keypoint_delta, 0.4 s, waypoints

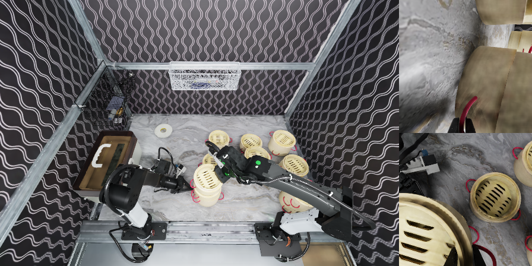R 83 684 332, -38 82 43, 77 2 64, 15. L -47 868 309, 88 47 -6, 47 -88 -1, 7. Camera 895, 0 79 62, 100 0 0

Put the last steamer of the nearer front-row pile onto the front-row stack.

R500502497512501508489501489 L500499500498504501502496501
